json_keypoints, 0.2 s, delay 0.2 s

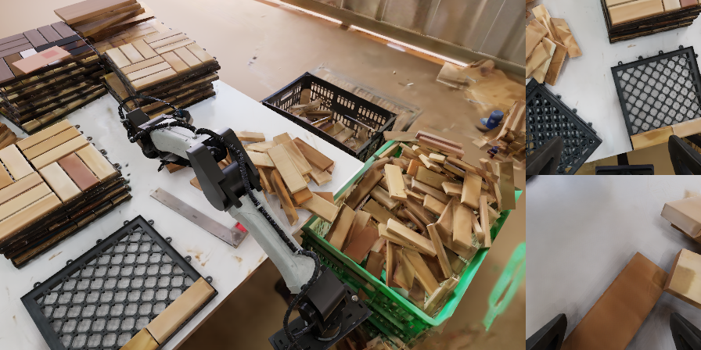R 586 -210 33, 41 -54 -74, -78 -63 3, 93. L 275 266 303, 45 -3 -89, -2 -100 2, 94. Camera -124 -1 727, 55 -37 -74, -55 -83 0
{"right": {"points": [536.8, -145.3, 121.0, 629.8, -174.4, 31.1, 541.7, -245.2, 34.0]}, "left": {"points": [220.9, 269.3, 410.6, 273.6, 208.7, 304.7, 275.8, 322.6, 301.9]}}

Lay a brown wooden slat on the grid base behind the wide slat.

{"right": {"points": [535.4, -142.9, 107.9, 629.0, -171.6, 18.2, 540.5, -242.9, 20.8]}, "left": {"points": [220.8, 269.2, 410.6, 273.5, 208.6, 304.8, 275.7, 322.5, 302.0]}}
